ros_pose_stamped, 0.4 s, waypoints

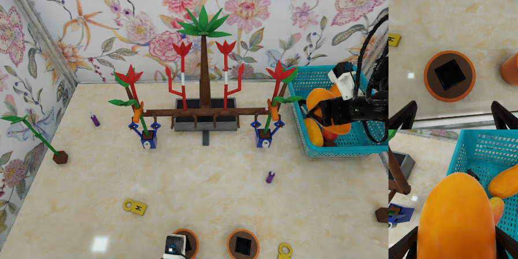R 461 -328 168, 60 25 -76, 31 -95 -7, 82. L 75 65 82, 68 -8 -73, -8 -100 4, 93. Camera -2 -1 710, 59 7 -80, 4 -100 -5
right_pose: {position: {x: 0.4614, y: -0.3275, z: 0.1683}, orientation: {x: -0.928, y: -0.135, z: -0.335, w: 0.086}}
right_gripper: {position: 0.0823}
left_pose: {position: {x: 0.0753, y: 0.0654, z: 0.0825}, orientation: {x: 0.930, y: -0.032, z: 0.365, w: 0.032}}
left_gripper: {position: 0.0930}

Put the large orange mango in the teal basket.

right_pose: {position: {x: 0.5829, y: -0.3629, z: 0.1483}, orientation: {x: -0.913, y: -0.141, z: -0.378, w: 0.059}}
right_gripper: {position: 0.0769}
left_pose: {position: {x: 0.0791, y: 0.0715, z: 0.0845}, orientation: {x: 0.925, y: -0.037, z: 0.377, w: 0.018}}
